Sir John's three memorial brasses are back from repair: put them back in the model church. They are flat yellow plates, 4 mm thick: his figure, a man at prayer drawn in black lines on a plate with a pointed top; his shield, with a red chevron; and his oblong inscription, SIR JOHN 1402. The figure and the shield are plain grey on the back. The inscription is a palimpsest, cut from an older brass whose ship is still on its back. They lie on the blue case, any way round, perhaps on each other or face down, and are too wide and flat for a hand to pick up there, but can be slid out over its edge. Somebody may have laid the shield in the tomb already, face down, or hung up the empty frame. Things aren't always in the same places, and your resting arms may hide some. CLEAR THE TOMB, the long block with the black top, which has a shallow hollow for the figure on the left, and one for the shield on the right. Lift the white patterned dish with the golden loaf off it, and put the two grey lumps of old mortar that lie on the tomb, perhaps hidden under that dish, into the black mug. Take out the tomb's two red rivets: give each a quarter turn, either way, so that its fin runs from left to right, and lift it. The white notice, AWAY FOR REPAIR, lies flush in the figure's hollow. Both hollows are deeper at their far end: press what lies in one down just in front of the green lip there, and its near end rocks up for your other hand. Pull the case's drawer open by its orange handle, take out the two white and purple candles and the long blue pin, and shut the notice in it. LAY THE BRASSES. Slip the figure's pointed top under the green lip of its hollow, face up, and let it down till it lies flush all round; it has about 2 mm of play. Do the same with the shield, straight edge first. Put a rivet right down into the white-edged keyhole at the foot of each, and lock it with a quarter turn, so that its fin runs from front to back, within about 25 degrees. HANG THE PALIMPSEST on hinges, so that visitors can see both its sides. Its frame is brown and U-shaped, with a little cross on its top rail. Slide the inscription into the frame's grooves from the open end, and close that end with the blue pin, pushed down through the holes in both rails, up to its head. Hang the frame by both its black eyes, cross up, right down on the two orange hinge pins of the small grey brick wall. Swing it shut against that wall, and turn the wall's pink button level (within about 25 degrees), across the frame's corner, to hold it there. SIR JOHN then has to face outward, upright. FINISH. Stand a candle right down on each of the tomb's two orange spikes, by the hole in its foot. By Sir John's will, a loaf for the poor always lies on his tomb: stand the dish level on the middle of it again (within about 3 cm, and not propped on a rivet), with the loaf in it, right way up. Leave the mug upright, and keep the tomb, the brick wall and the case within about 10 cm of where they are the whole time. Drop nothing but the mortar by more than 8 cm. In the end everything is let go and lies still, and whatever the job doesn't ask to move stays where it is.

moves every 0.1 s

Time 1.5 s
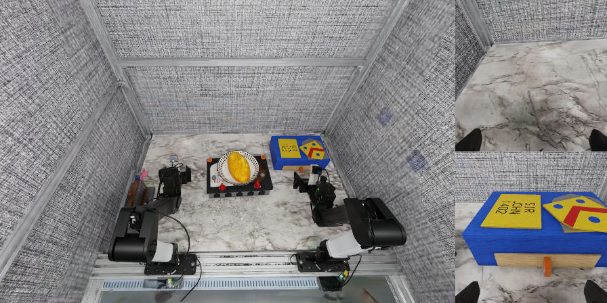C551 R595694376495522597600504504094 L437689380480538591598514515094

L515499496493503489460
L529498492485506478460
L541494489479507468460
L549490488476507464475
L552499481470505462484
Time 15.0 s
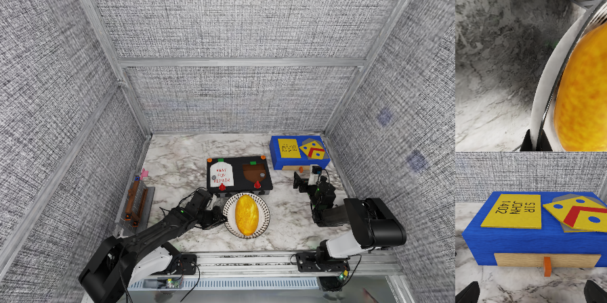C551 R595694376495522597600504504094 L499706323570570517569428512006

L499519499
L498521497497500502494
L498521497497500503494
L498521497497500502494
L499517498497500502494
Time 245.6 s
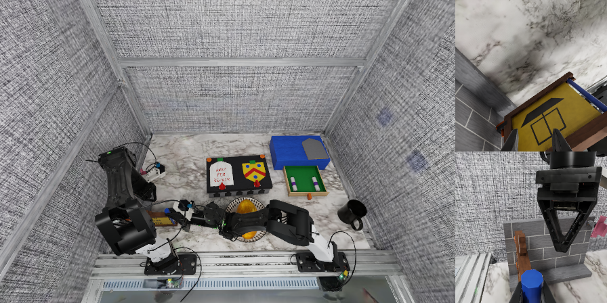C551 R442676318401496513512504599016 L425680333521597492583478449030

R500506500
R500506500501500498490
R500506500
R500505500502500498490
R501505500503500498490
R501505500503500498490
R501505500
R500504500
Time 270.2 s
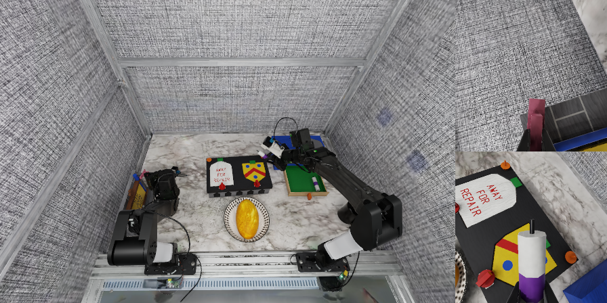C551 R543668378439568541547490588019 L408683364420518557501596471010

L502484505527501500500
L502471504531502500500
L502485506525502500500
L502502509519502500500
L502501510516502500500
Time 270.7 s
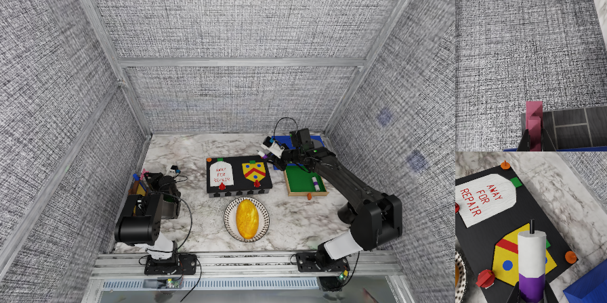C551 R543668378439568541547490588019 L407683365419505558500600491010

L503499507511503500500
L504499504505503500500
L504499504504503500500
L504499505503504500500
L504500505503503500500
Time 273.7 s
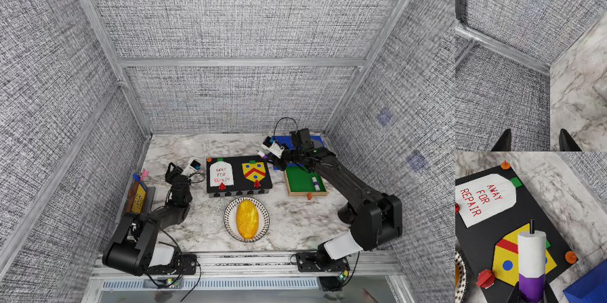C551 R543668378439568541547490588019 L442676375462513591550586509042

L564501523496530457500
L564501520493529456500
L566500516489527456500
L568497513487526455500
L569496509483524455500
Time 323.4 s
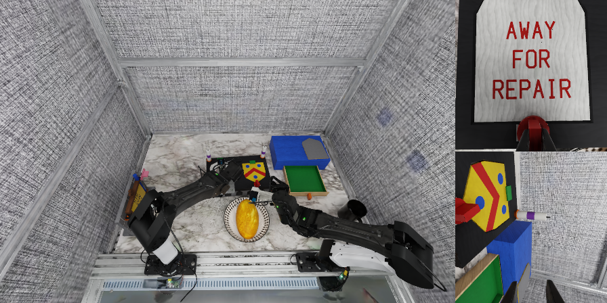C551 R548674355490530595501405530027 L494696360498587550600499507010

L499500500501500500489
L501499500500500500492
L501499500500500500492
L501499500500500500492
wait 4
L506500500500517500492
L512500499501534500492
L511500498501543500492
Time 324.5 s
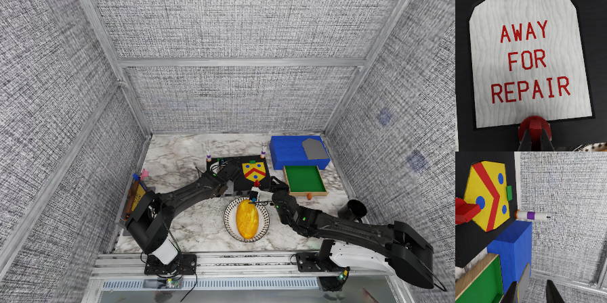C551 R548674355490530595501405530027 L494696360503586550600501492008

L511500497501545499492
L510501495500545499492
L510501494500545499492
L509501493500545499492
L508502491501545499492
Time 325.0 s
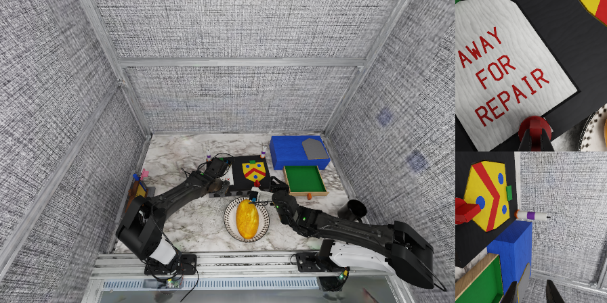C551 R548674355490530595501405530027 L495696360526587542584501447008

L508502490501545499492
L507502489501545499492
L506503488500545499492
L505503488499544500492
L504503487498544500492
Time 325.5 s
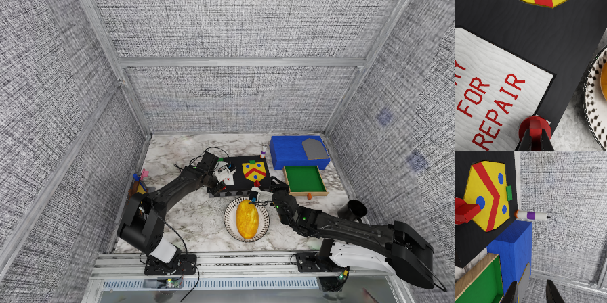C551 R548674355490530595501405530027 L496696359542587526550502413008

L503503486497544500492
L504502491498539499492
L504501497498534499492
L504501497499523498492
L504501497499515498492
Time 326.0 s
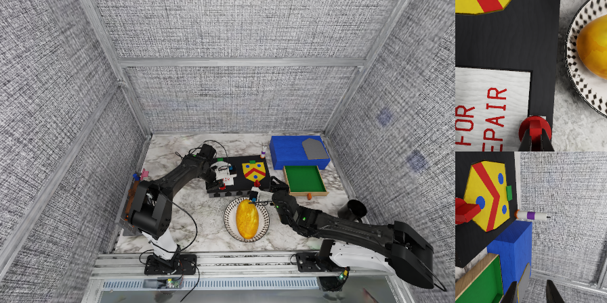C551 R548674355490530595501405530027 L496696358548588507514500401008

L504501497500509497492
L504501497499505498492
L504501497499504498492
L504501498498503498492
L504501498498502498492
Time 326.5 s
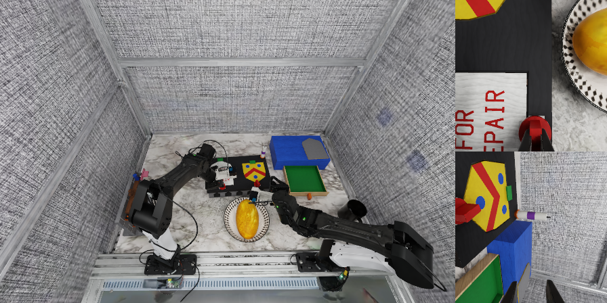C551 R548674355490530595501405530027 L496696357548587506509502400008

L504501498498501498492
L503501498
L503501498
L502494498
L502487498
L502480498
L502474498
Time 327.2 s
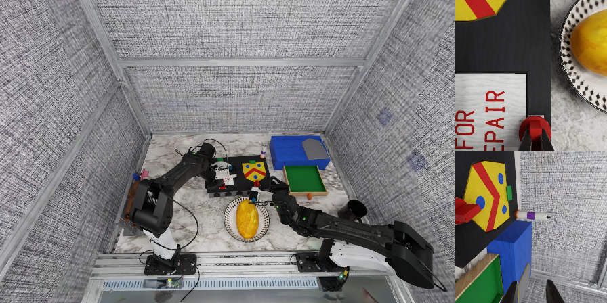C551 R548674355490530595501405530027 L497695357548587504508500400008

L501477498
L501482498
L501487498
L500488497
L500488498
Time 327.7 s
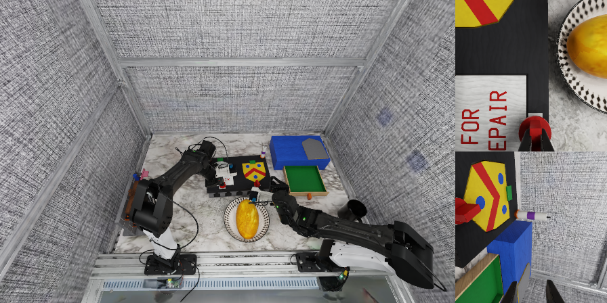C551 R548674355490530595501405530027 L497692357549587503508499400008

L500488499
L501489499
L501490499
L500492499
L500494500
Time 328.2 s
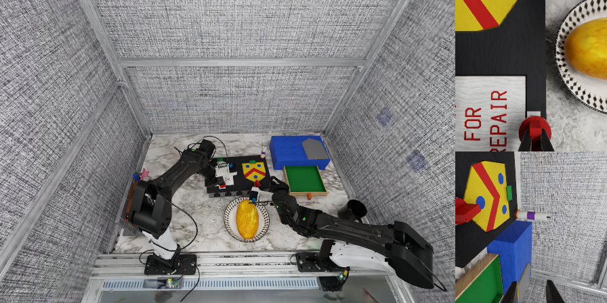C551 R548674355490530595501405530027 L497690357550587504508499400008

L500497501
hold
hold
hold
L500497504499492502492
L499492507498485504492
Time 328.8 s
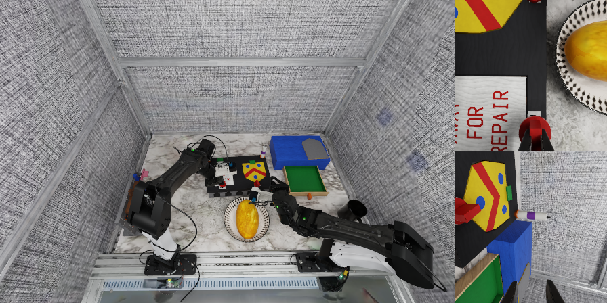C551 R548674355490530595501405530027 L497689357550587505511499401008

L497494515498469508492
L495498522497456511492
L492502528498446511492
L490503535501440510492
R478503503 L489502540505437506492
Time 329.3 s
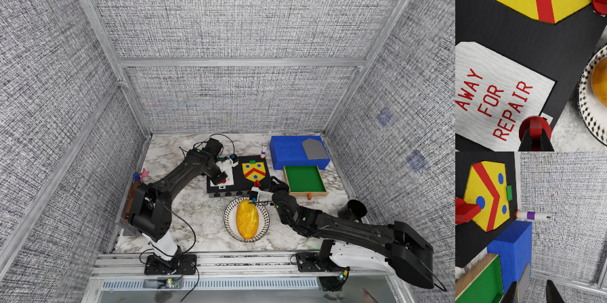C551 R548674355490530595501405530027 L497688363534592520558497418008

R455507507 L489501543508435504492
R437511509499500501500 L489499546511435499492
R434511509500502504500 L488498549514436496492
R438508507502503506500 L488501553514446496492
R439510507503504506500 L488503557513456496492
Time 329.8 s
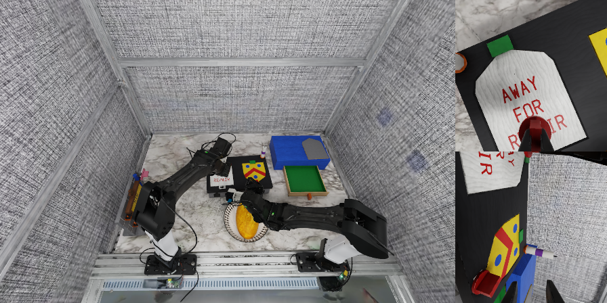C551 R522681357488533594496406533027 L494686377514589544596499473008

R441517504503504505500 L490506559510471498492
R442522503503504504500 L490508557508482500492
R442524501503503504500 L489512547506489502492
R443526500503503504500 L487517537505492504492
R464518499502503503500 L490521524504495504492
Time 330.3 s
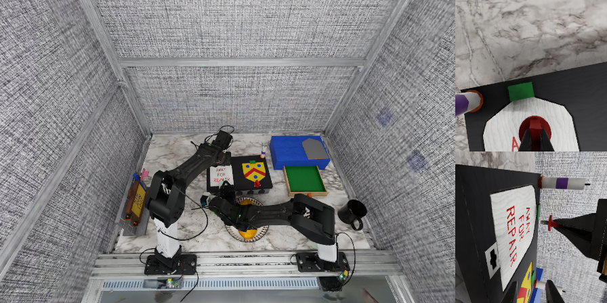C551 R496691358487531594499405531027 L493689391509586550599496489008

R486510499501503502500 L492522518503496504492
R503503500501503500500 L493524515504496504492
R505500501501503500500 L491528512503496505492
R504500501501503500500 L490528509502496505492
R504500501 L490523509501496505492
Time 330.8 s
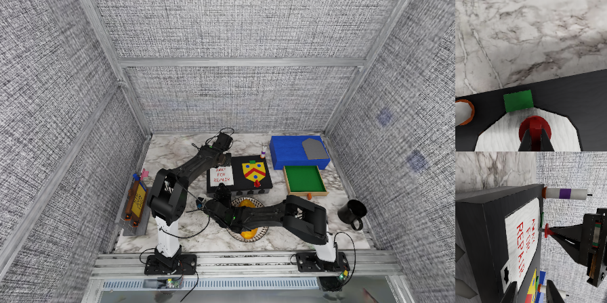C551 R493692356488530595500405531027 L493692393509585552599496489008

R503500501 L490518509502496505492
R502501501 L490516509502496505492
L490516508501496506492
L489517507501496506492
L490516505500497505492
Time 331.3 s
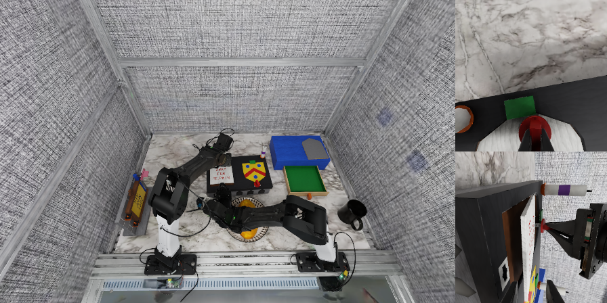C551 R494692357489530595501405530027 L493694395507584553600498491008

L491511503500498504492
L493507501499498503492
L496507498498499502492
L497506497
L498506496497500501492
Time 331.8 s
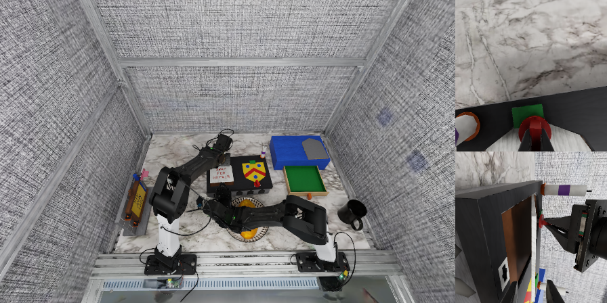C551 R494692357489530595501405530027 L491695396504583555600499493008

L498506495497500501492
L498505496497500501492
L498505496
L499505496
L499505496
L499505496
L499504497
R499501505 L499504497
R499502509 L499504497
R498502513 L499504497
R497502514 L499504497
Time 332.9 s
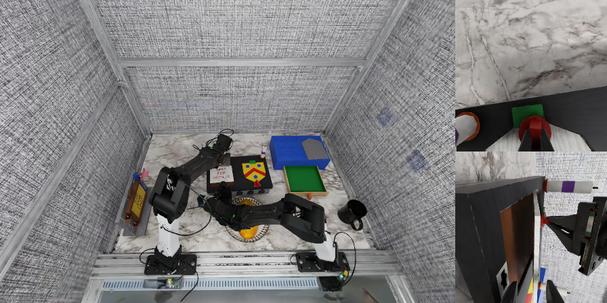C551 R495693360492530595501405530027 L491695396504583555600499493008

R495500509 L499504497
R493500507 L499504497
R493499506 L499504497
R493500508 L499504497
R495500509 L499504497
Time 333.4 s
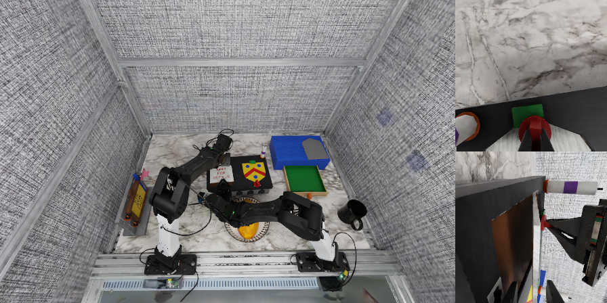C551 R495694363492530595501405530027 L491695396504583555600499493008

R494500509 L499504497
R494500508 L499504497
R493499505 L499504497
R494499503 L499504497
R494498501 L499504497
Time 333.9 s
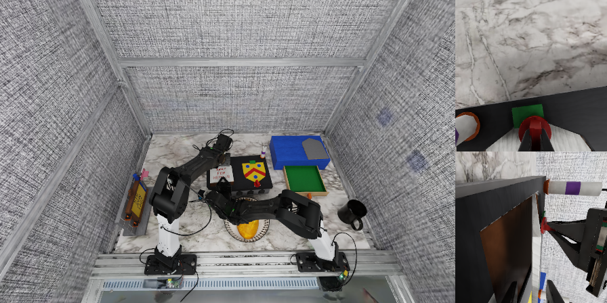C551 R494694366492530595500405530027 L491695396504583555600499493008

R495498500 L499504497
R495498500 L499504497
R495498500 L499504497
R496499500 L499504497
R497499500 L499504497
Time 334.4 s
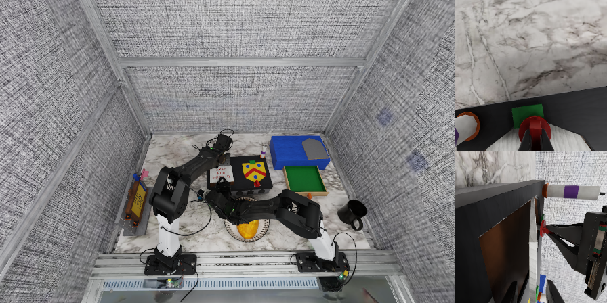C551 R493694366490530595501405530027 L491695396504583555600499493008

L499504497
L499504497
R500500500500501500474 L499504497
R500500500500501500474 L499504497
R501501500500501500491 L499504497
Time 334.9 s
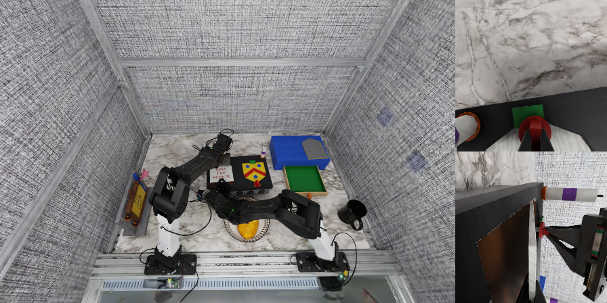C551 R493694366489530595501405530004 L491695397504583555600500493008

L500504497
L499504497
L499504497
L500504497
L500504497
L500504497
L499504497
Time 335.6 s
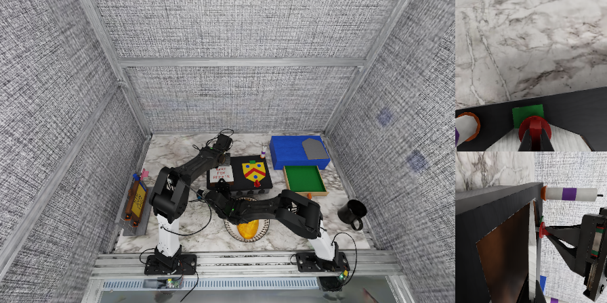C551 R493694366489530595502405530004 L491695397504583555600500493008

L499504497
L500504497
L500504497
L499504497
L499504497
L500504497
L501490494
L501476491
L494469482496506502492
L488463476497512501492
L482459470497518500492
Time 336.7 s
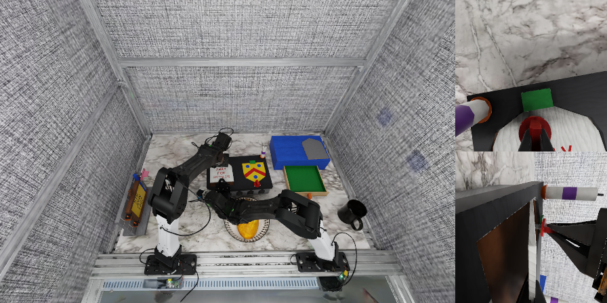C551 R493694366490530595502405530004 L487694392502588547599504489008

L477456465497522499492
L486458474500520498492
R501499494 L490457477504522496492
R501498489 L492457477506523494492
R502496485 L488456474506523494492
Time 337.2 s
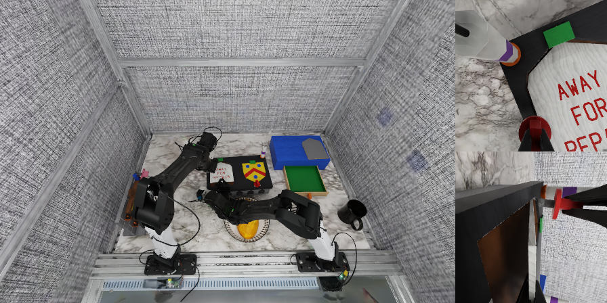C551 R493694366490530595502405530004 L477689378508593535595503469008

R504492485 L486452475509522493492
R505488484 L487452475511521492492
R505484484 L486455473511521492492
R505484487 L493460482511517493492
R505476490 L494460482512516493492
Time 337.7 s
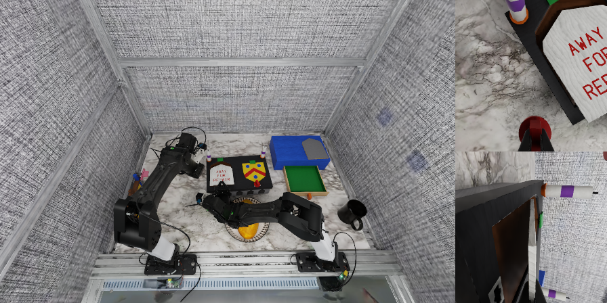C551 R493693361492530595500405530004 L467680367517593532589500453008

R506468493 L492461480513516493492
R505460493 L486460475514515493492
R502462494501499504497 L492461482515513494492
R511460492499498505498 L503467492514511494492
R521459489497498505498 L511474500512509495492
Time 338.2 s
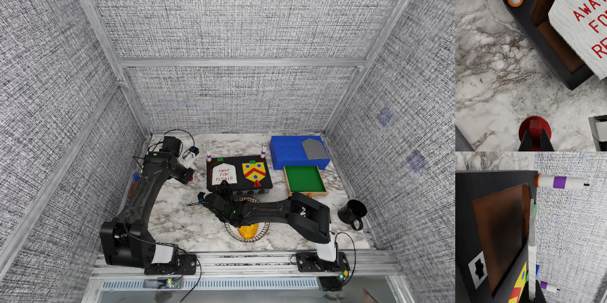C551 R497686360494532595496405532004 L460675358523592533584499445008

R519464489497497505497 L511479504511506495492
R524470488495496505497 L510478506511505495492
R529479487493496503498 L509478507511504495492
R530487488493496501498 L509477507512504495492
R534486491493496503497 L508478508512503496492
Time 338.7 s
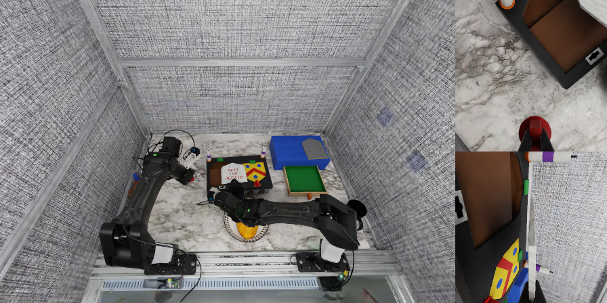C551 R508678356493537593495407537004 L462673357526591534582498442008

R536486492493495504498 L506481508510502497492
R541488492493495504498 L504488507507501498492
R529488493494495504498 L502495505503501499492
R527490493495494504498 L501497504
R529494493495494503497 L501499502
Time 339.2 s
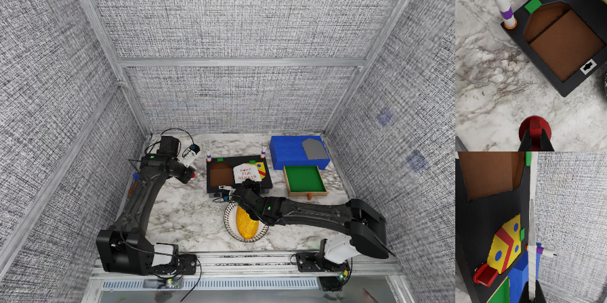C551 R523676355492543590496410543004 L463669359529587540581501441008

R539496493495494502497
R529493495496494503497
R527492495497493504498
R528496495497493503498
R536499495497493503498
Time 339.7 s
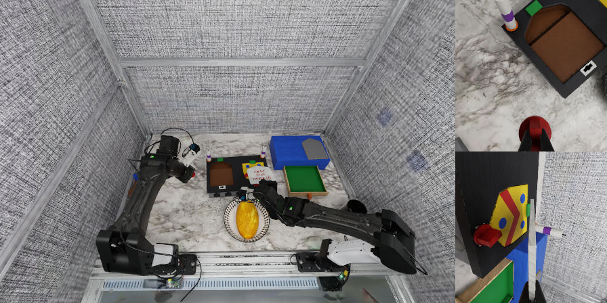C551 R540676355492548588496412547004 L463669359529587541581501441008

R526496496498493503497
R524496497499492504498
R525499497500492503497
R533501498500493503498
R521496498501492504498
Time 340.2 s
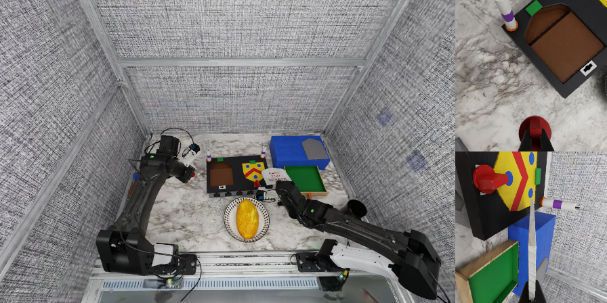C551 R557677355493550586496414550004 L463669359529587540581501441008

R518495499503492505498
R521498500503492504498
R529502501503493504498
R519496501504492504498
R515495503505491504497
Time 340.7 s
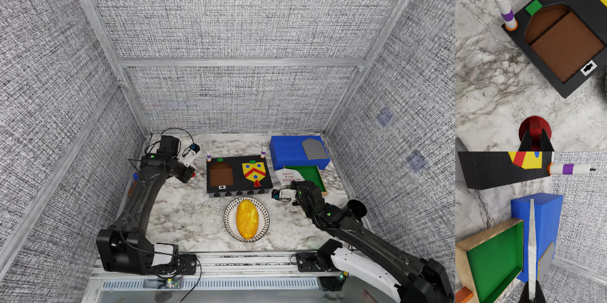C551 R572680356496551586499414551004 L463669359529587540581501441008

R516497504506490504498
R524500506507492503498
R514496504507491503497
R510495507508490503498
R512496510509491502498
